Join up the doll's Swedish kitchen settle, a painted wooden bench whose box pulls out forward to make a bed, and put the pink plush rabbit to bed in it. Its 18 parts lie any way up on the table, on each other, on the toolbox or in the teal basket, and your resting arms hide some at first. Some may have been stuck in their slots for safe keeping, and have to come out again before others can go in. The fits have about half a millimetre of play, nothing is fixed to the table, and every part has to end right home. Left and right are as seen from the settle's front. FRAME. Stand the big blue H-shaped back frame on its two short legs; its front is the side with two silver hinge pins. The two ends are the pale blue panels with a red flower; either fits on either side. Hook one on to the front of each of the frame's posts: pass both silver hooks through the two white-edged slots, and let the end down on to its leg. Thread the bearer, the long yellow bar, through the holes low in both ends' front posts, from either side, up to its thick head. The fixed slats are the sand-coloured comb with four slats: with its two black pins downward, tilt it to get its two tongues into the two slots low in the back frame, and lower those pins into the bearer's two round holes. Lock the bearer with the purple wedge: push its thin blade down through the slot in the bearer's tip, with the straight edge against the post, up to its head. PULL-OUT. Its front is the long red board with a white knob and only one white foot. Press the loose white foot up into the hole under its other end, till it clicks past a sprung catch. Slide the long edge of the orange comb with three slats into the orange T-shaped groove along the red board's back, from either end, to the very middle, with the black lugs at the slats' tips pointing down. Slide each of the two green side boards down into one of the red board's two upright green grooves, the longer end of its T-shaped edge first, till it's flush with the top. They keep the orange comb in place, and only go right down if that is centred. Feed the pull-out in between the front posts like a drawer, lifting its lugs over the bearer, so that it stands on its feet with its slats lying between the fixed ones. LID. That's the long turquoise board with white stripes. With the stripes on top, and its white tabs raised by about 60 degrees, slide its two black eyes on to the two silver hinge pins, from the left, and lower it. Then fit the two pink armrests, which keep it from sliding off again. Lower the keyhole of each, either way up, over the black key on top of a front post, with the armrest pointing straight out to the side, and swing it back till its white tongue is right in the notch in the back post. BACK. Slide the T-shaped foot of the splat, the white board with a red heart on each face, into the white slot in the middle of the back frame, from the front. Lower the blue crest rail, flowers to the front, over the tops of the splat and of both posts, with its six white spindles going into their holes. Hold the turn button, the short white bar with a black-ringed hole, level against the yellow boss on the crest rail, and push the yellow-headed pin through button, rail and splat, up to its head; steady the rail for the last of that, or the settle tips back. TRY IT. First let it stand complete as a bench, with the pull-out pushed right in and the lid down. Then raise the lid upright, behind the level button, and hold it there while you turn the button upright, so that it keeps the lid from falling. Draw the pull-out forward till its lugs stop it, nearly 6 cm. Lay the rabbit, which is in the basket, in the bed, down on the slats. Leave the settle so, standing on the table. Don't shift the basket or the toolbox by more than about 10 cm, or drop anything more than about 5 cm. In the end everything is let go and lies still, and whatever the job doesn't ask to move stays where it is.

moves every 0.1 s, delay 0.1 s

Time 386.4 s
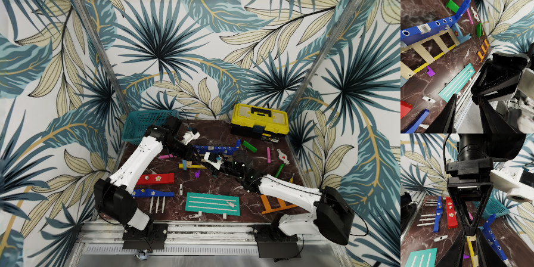C550 R505657346410519539533471590019 L500660348573568496556436447039

R500500500500500500500 L500500500500500500500
R500500500 L500500500500500500500
R501498502 L497500502
R503498505500503501514 L495501503
R503498505500503501525 L495501503
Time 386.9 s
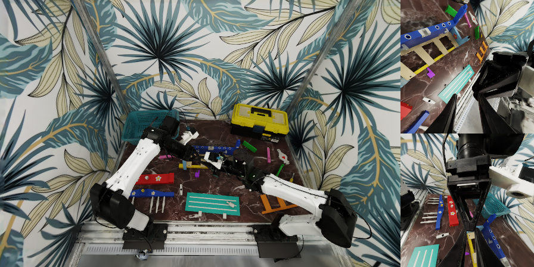C550 R506656345410521538531470590017 L500659347575567497555436447038

R503498506500503501523 L495501504
R503497507499504502506 L492504506503498505500
R503496507498504503500 L490506508504497507500
R503496507498504503500 L490507508504497507500
R503495507498504503500 L490507508504498507500
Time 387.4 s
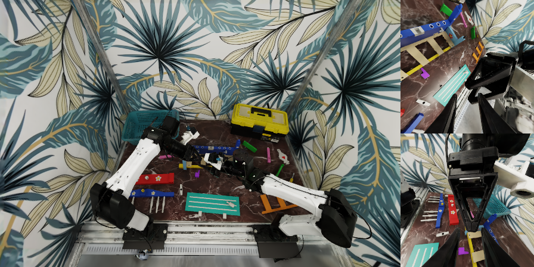C550 R506657345410522537529468590040 L501657346577563494552432449038

R502495506499503502500 L492506507504498506500
R501495504500503502500 L494504505503499505500
R501496503 L495503504502499503500
R501496502 L497501503
R501498501 L499501502
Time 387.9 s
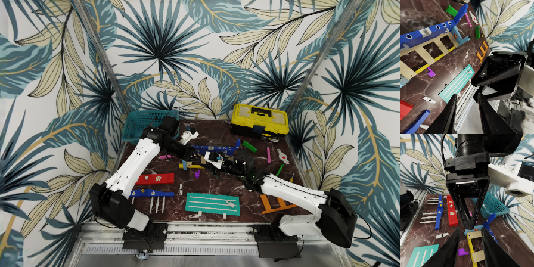C550 R506656345410521539532470590040 L499659347574567498556437447038

hold
hold
hold
R505498495500498499500 L495493498499500498500
R509498490500497499500 L490486497498501497500
R515497488500497499500 L484480496498501497500
